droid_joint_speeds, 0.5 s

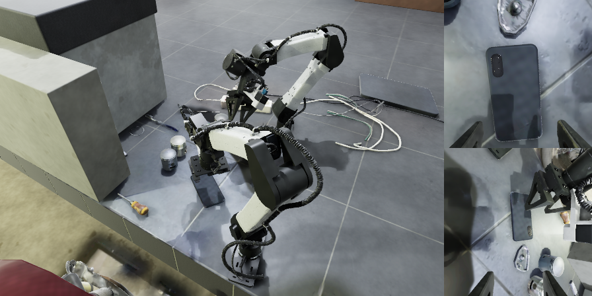R joints 33 56 49 -49 -36 -93, 145 -65 190, 4 74 -67, 66 49 58, 45. L joints -39 70 45 -46 6 13, 188 109 86, 18 -28 -94, -79 -61 3, 68. Camera -60 690 773, 24 -70 -67, -95 -32 0

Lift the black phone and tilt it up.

[0.13, 0.03, -0.04, 0.11, 0.10, 0.04, 0.53, 0.02, -0.06, -0.07, -0.02, -0.01, -0.01, 0.27]
